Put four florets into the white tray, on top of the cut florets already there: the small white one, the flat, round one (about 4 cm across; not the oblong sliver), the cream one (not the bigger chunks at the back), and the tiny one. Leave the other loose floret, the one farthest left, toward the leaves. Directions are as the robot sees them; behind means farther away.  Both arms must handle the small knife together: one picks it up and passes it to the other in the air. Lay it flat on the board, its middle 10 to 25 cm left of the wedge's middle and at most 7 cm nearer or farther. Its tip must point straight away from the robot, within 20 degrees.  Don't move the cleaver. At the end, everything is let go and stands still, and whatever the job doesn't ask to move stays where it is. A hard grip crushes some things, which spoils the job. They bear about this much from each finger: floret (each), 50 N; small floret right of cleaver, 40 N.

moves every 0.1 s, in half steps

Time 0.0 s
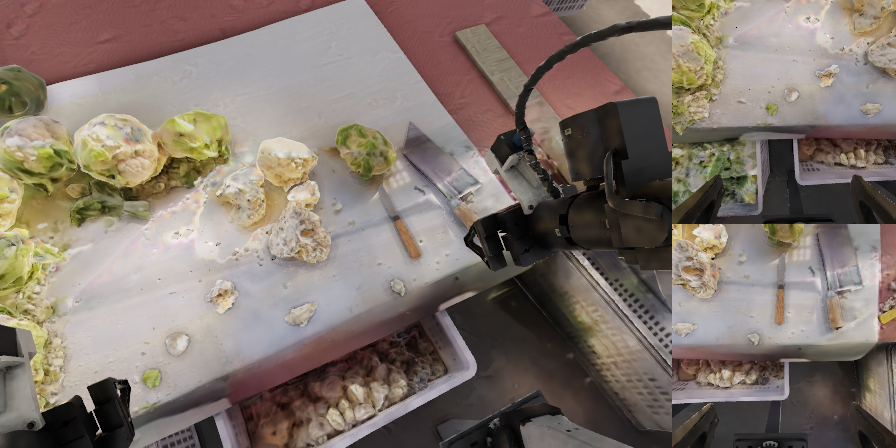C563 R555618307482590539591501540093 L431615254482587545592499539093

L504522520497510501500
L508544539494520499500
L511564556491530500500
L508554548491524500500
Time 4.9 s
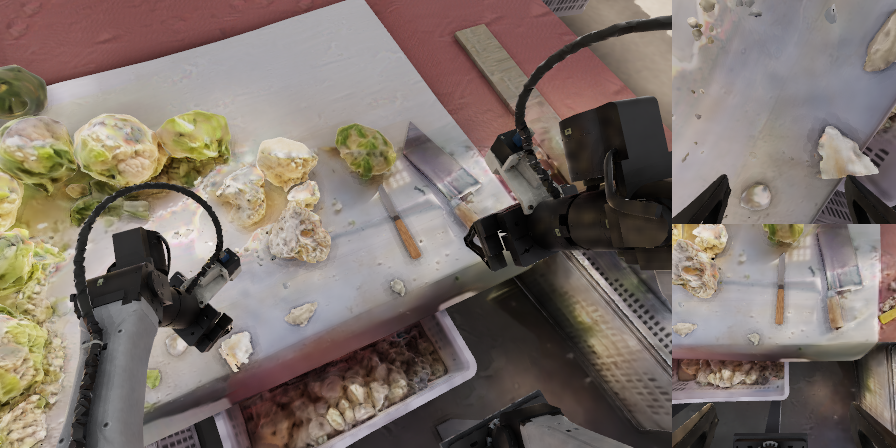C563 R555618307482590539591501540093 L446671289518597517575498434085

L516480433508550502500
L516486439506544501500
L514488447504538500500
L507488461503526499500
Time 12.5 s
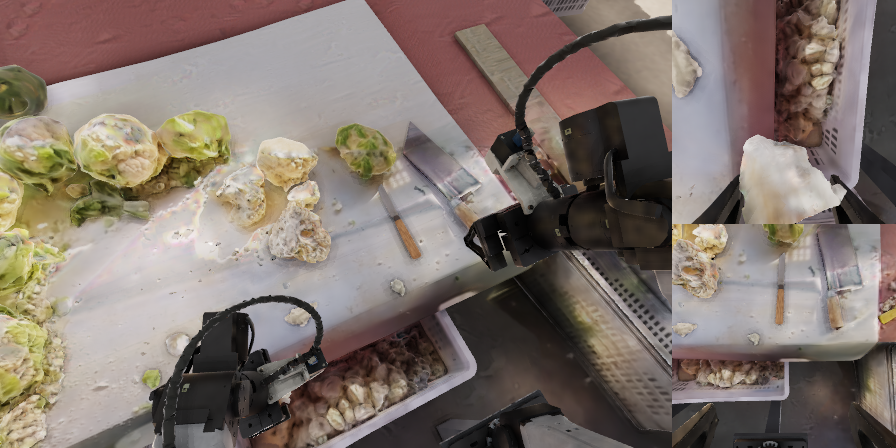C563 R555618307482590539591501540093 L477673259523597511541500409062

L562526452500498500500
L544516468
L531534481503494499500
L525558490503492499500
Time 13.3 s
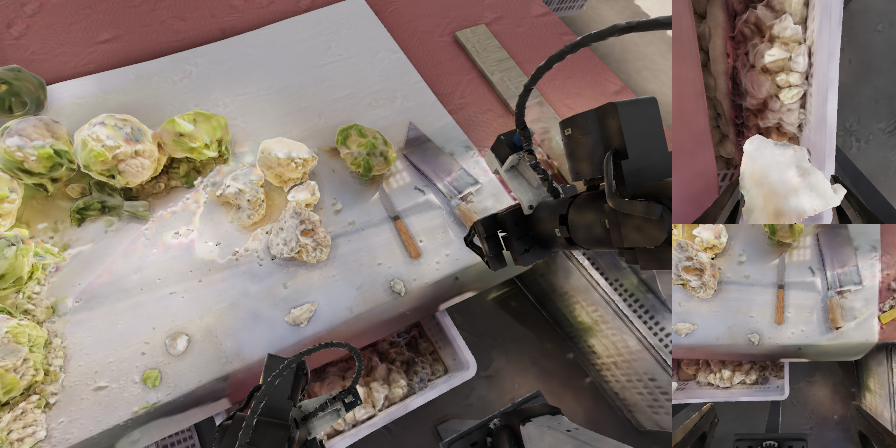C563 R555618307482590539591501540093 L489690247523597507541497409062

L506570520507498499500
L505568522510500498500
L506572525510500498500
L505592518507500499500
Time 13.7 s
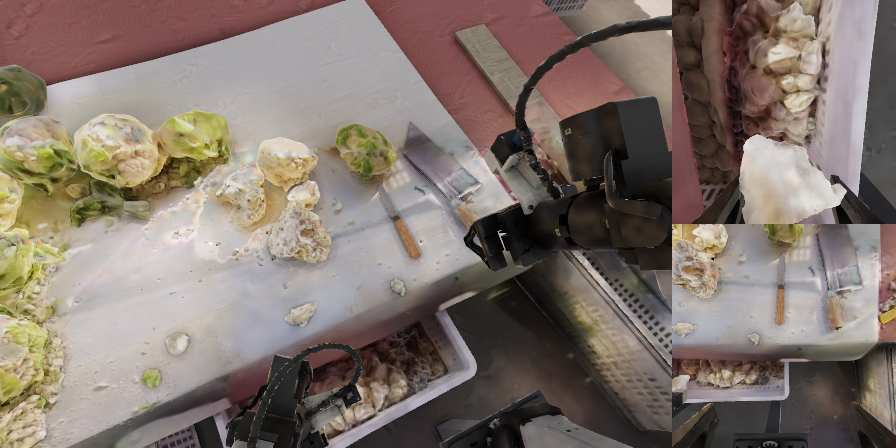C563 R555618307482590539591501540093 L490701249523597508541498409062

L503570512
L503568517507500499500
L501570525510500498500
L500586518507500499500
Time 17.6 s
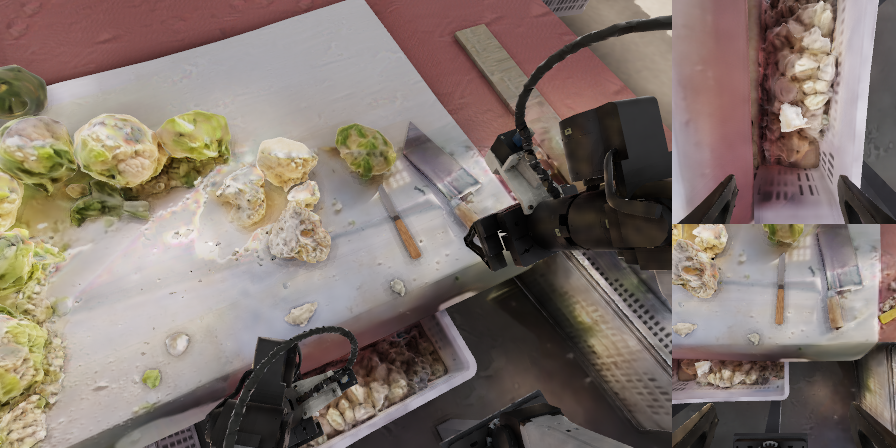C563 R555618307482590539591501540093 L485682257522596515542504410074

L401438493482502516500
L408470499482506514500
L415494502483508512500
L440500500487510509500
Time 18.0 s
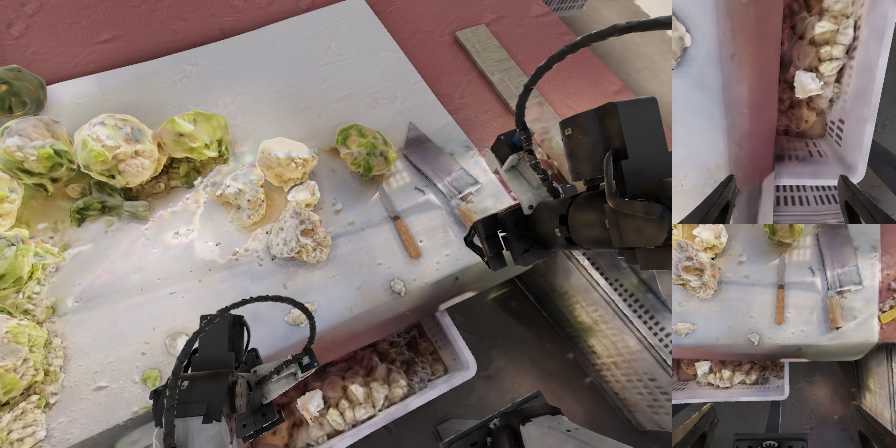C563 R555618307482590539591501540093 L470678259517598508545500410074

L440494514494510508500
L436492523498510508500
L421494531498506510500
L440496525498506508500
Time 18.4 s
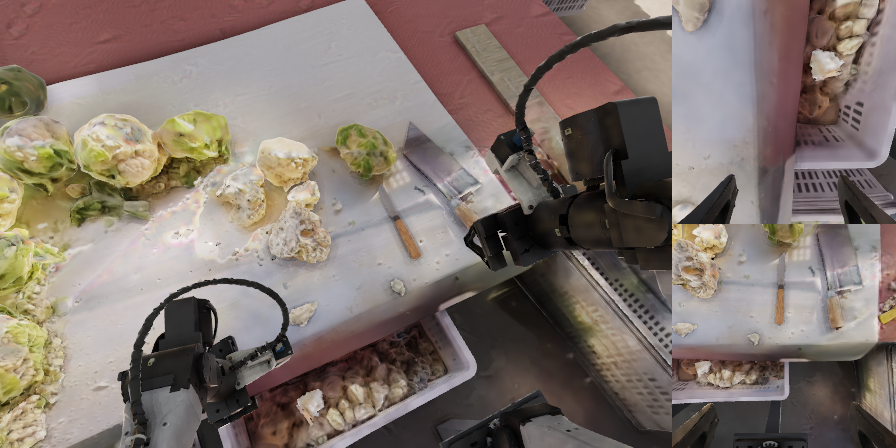C563 R555618307482590539591501540093 L461678263515599507543500410074

L441496523497506507500
L436496523497506507500
L421496531496504509500
L440494520497504507500
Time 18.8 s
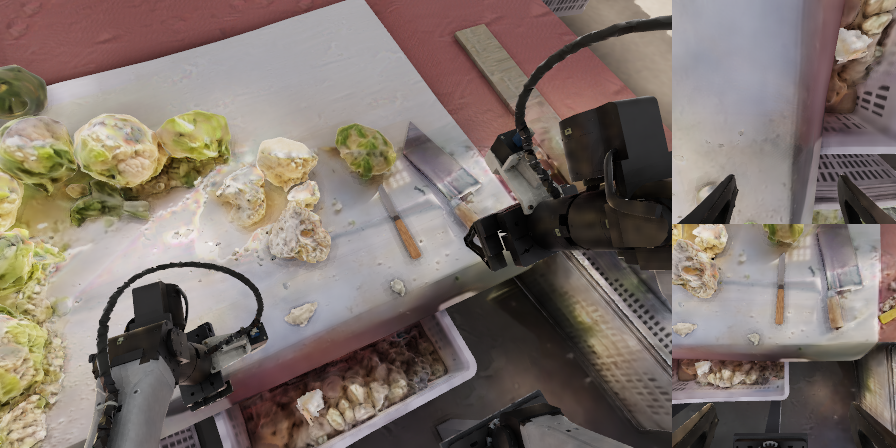C563 R555618307482590539591501540093 L449679269512599506543500410074

L442494519497506507500
L438494519495506506500
L427496528494504508500
L440498520494504508500
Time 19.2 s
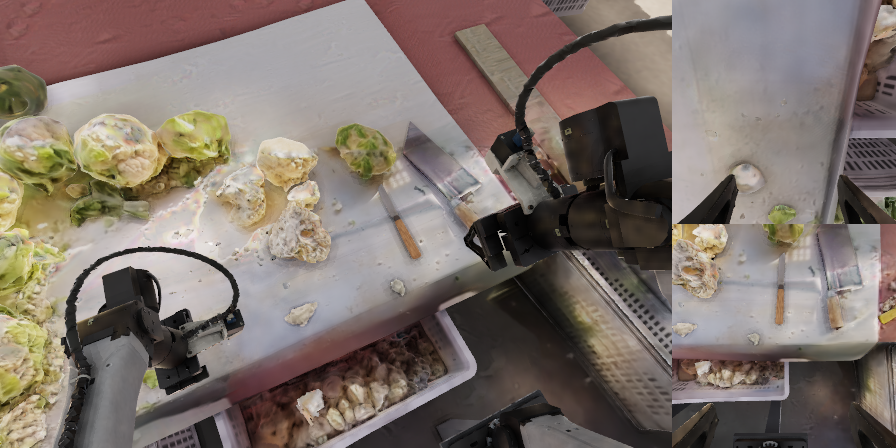C563 R555618307482590539591501540093 L440679274510599506543501410074

L450498512493504506500
L461496508493506506500
L461494508494504504500
L467496504494502504500
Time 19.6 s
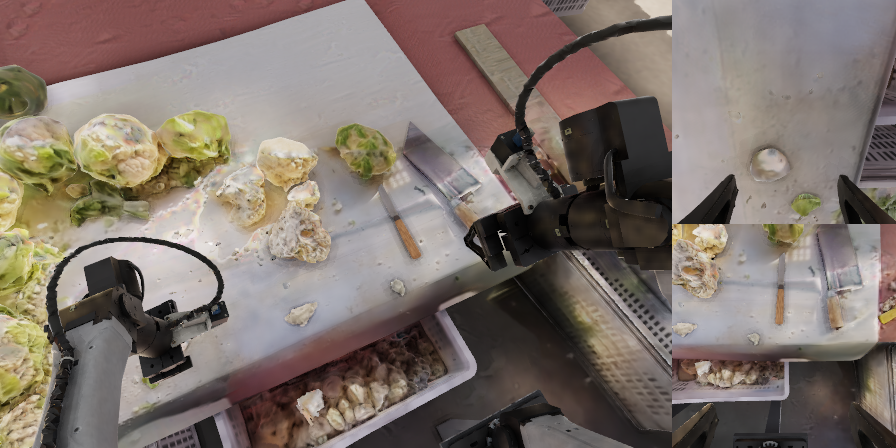C563 R555618307482590539591501540093 L432680278507600505542502409074

L473494501494502504500
L478494499494502504500
L480494500494502504500
L480494500495502502500
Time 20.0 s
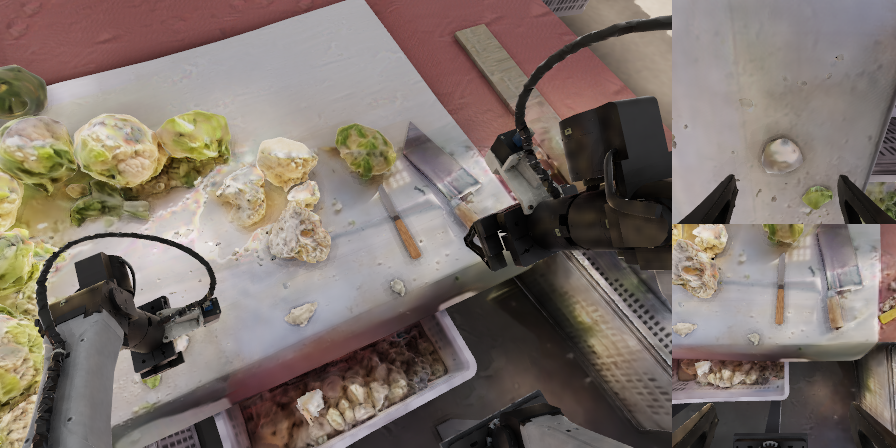C563 R555618307482590539591501540093 L428680280506600505541502409074

L481496498495500502500
L481496498495500502500
L488494497495500502500
L494494495495500502500
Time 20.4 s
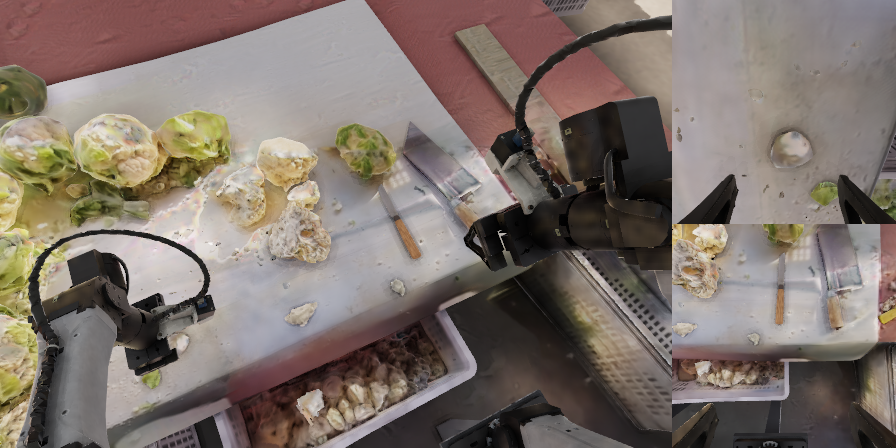C563 R555618307482590539591501540093 L425681281506600505541502409074

L497494492495500502500
L498494490
L497494492
L499494493
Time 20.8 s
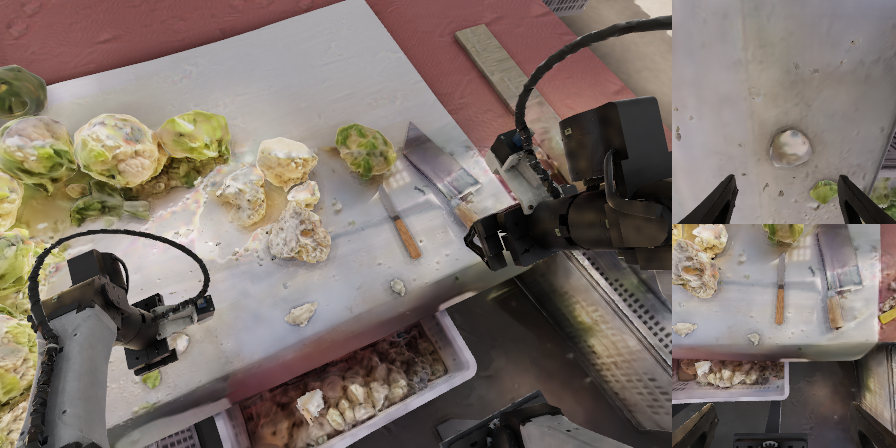C563 R555618307482590539591501540093 L425680281506600504541501409074

L498494495
L500496496
hold
hold
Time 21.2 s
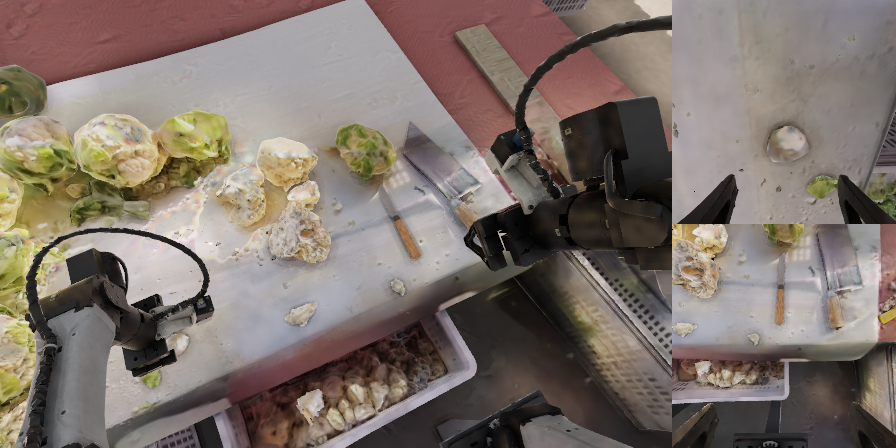C563 R555618307482590539591501540093 L425680280505600502541500409074

hold
hold
hold
L500530500
L500560500
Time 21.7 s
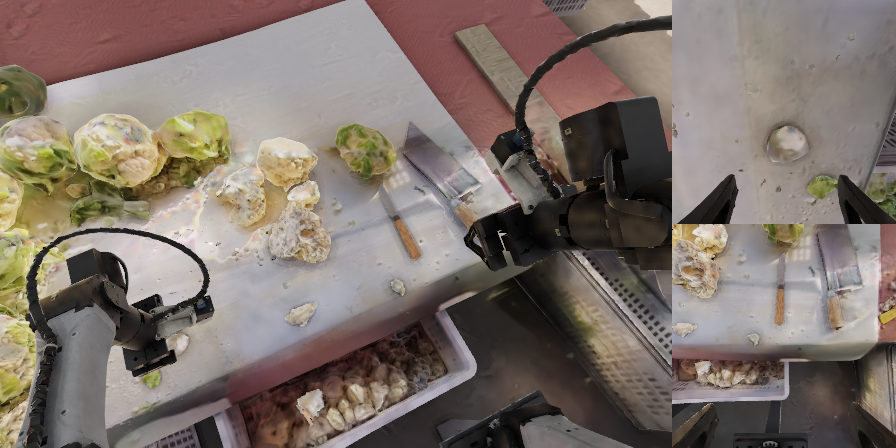C563 R555618307482590539591501540093 L425681280505600502541500409074

L501566498
L501556498
L498534504
L497516505504500502495
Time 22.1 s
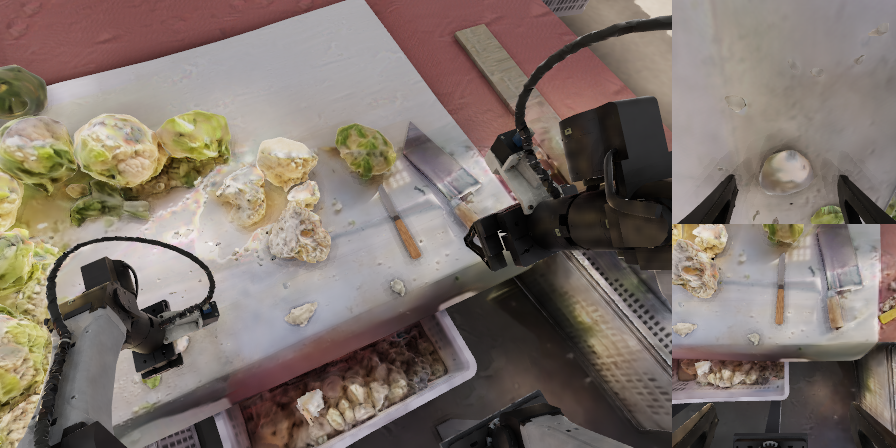C563 R555618307482590539591501540093 L425688280505600501541499409074

L499512502502500501495
L502512496500500500494
L502512496500500500494
L503510495500500500494
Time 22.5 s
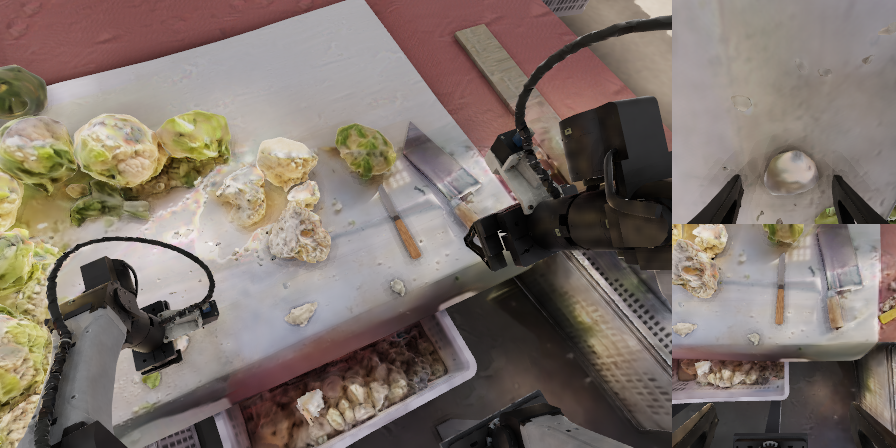C563 R555618307482590539591501540093 L425688280505600502541500409065

L503510495500500500494
L503508495500500500494
L501504498500500500494
L501502498500500500494
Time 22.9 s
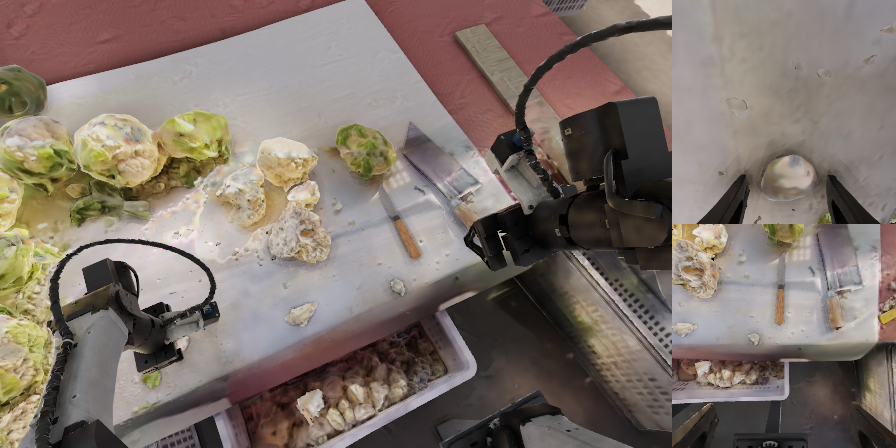C563 R555618307482590539591501540093 L425689280505600502541500409058

L502502496500500500494
L502502496500500500494
L501502498500500500494
L501502498500500500494
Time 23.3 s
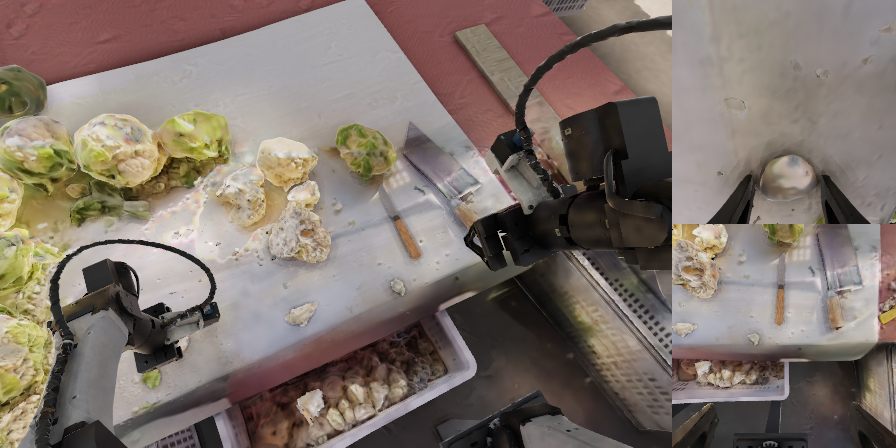C563 R555618307482590539591501540093 L425689280505600502541500409049

L501502498500500500494
L501502498500500500494
L500502500500500500494
L500502500500500500494
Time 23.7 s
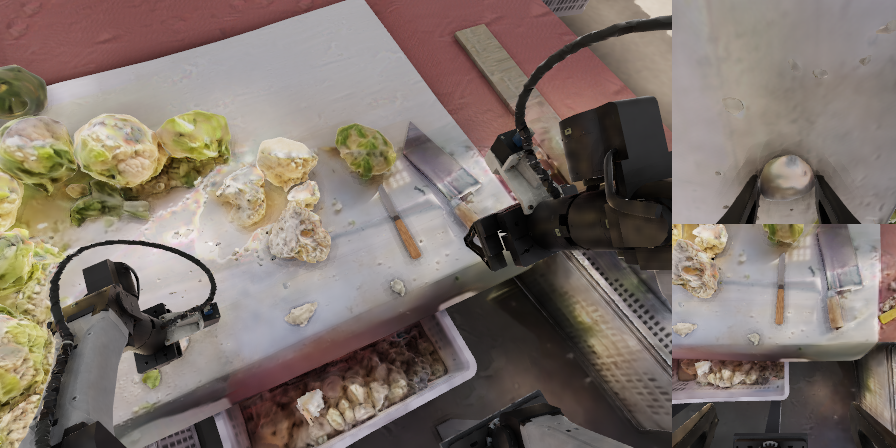C563 R555618307482590539591501540093 L425689280505600502541500409041

L500502500500500500494
L500502500500500500494
L500502500500500500495
L500502500500500500495
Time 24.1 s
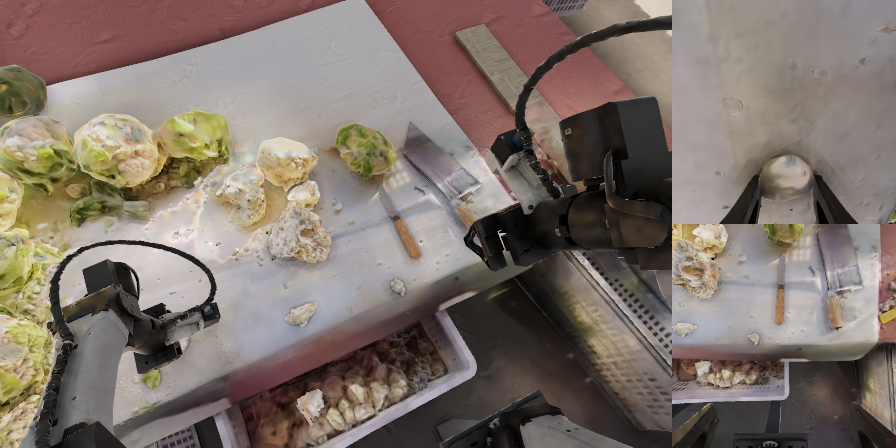C563 R555618307482590539591501540093 L425689279505600502541500409039

L505474498500500500507
L512448497
L517420497
L520394496
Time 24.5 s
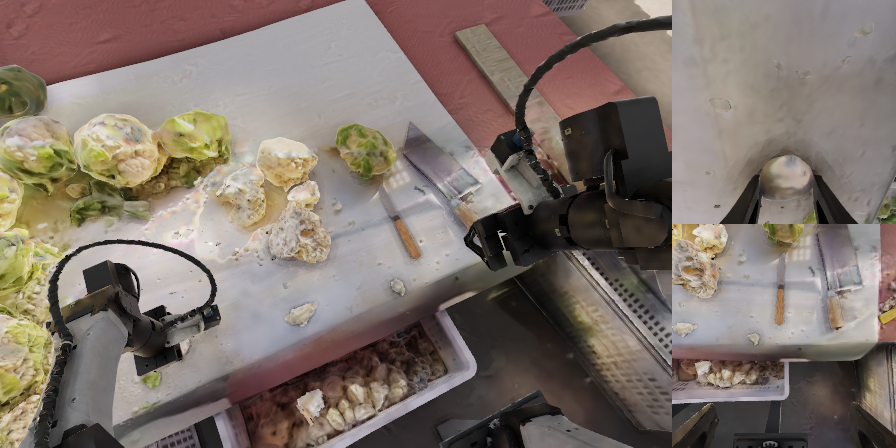C563 R555618307482590539591501540093 L426687278506600499541497409039

L514400504
L510420507507500503500
L508448502
L505462503
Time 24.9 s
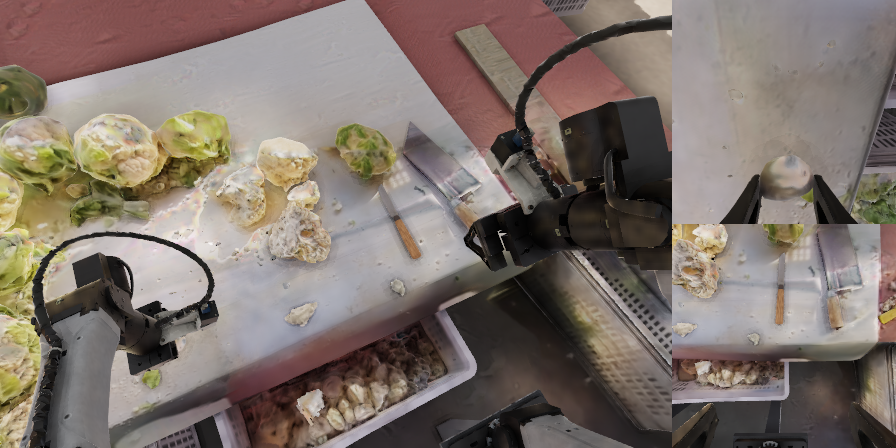C563 R555618307482590539591501540093 L427680278506600501540498409039

L504464506
L503464508
L502466510
L502472510
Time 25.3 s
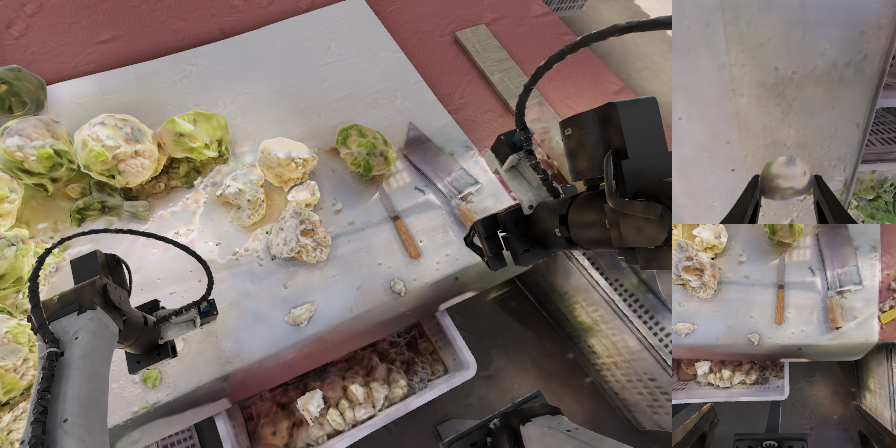C563 R555618307482590539591501540093 L427677278505600501541499409039

L501482507
L501494503
hold
L500504500
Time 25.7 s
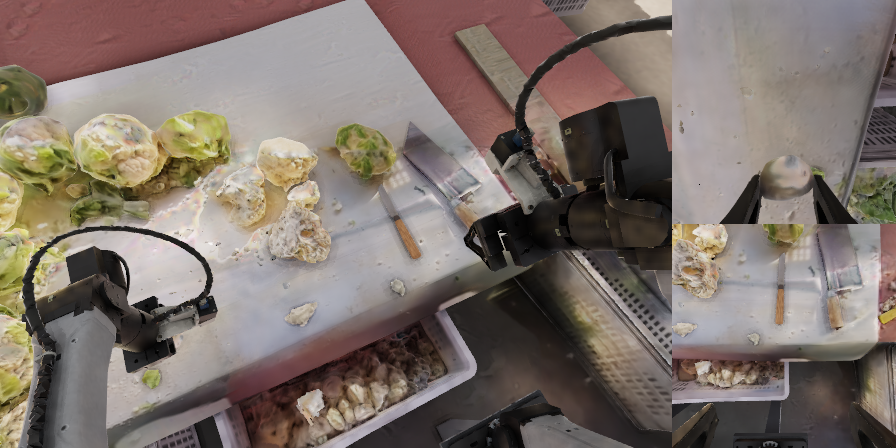C563 R555618307482590539591501540093 L427675279505600502541500409039

L500504500
L500504500
L500504500
hold
L499504502
L499504502
hold
L528504491
L556504480
L581502470
L565494480
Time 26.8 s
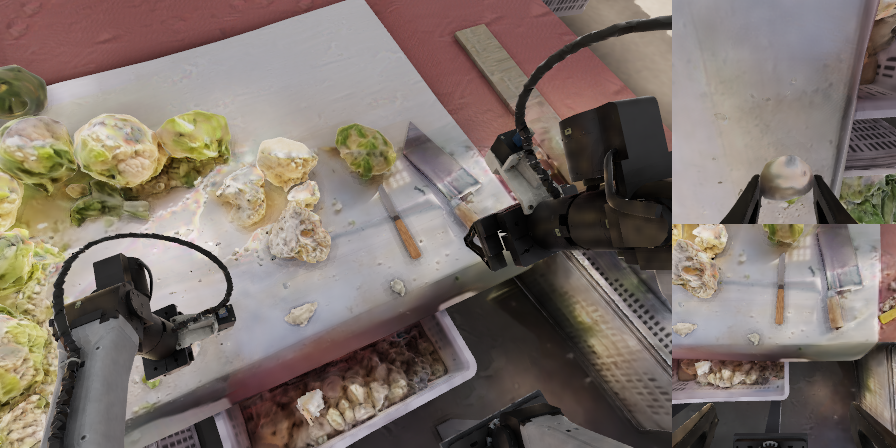C563 R555618307482590539591501540093 L435677275506600500539498408039

L559490483
L562496481504494502500
L576502470
L563500479
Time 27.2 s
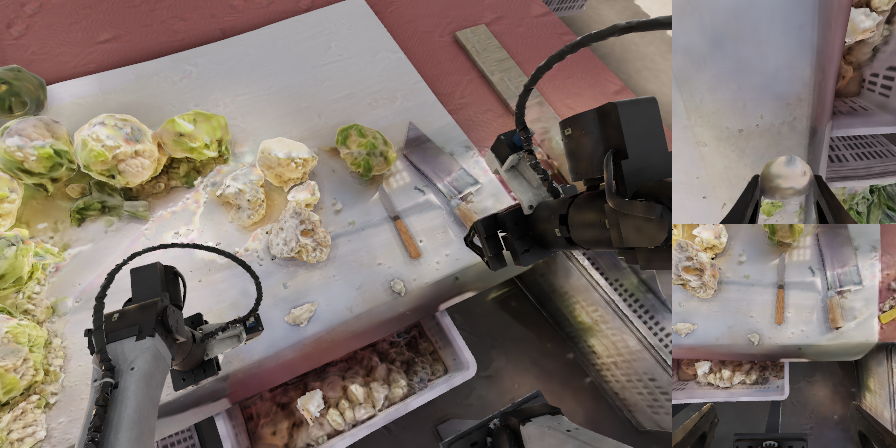C563 R555618307482590539591501540093 L448676271505600501538499408039

L560498482
L563500479502494501500
L574502469
L562500476
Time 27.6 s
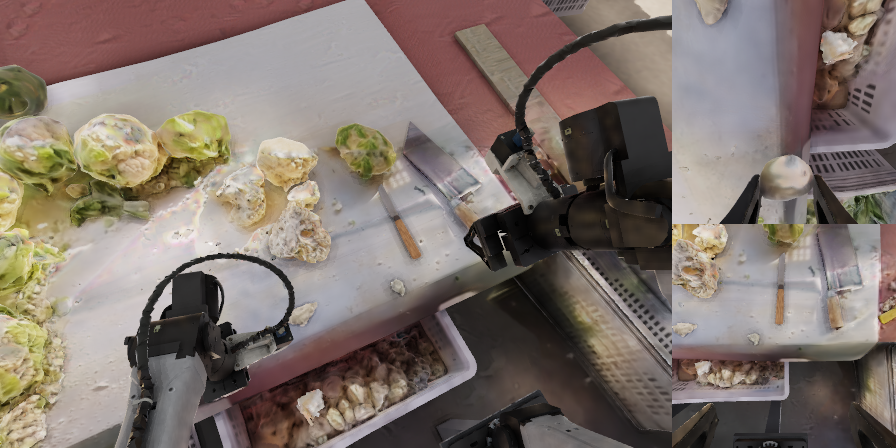C563 R555618307482590539591501540093 L460675268505600501538499407039

L559500479502494501500
L561502478502492501500
L574504469500492500500
L560502475500494500500
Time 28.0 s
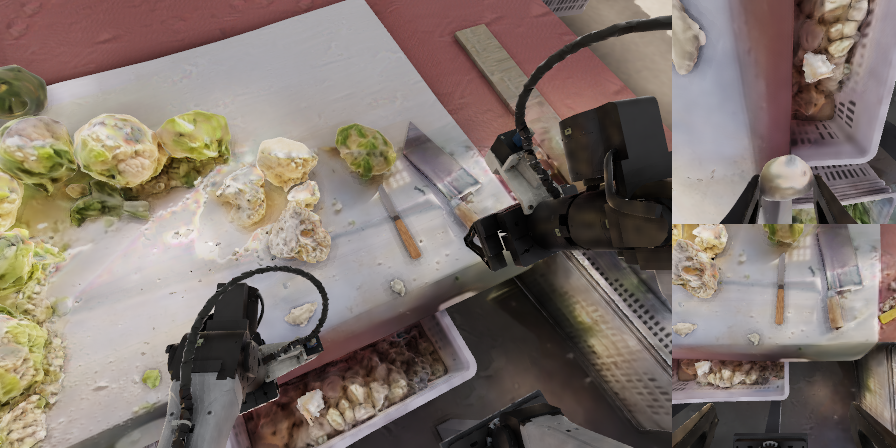C563 R555618307482590539591501540093 L471675264505600501537499407039

L558500476502492501500
L560502475502490501500
L574504469500492500500
L558504476500494500500
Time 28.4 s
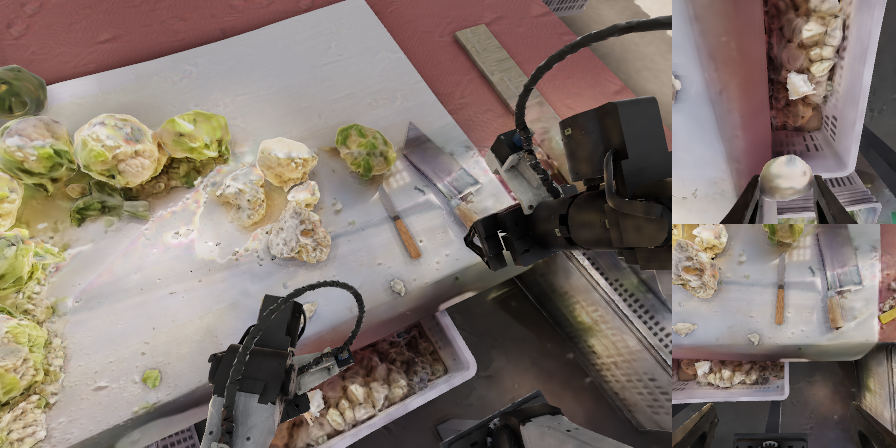C563 R555618307482590539591501540093 L481675260506600502537499407039

L554514479502492501500
L557524478502490501500
L571530476502492501500
L553522485502492501500
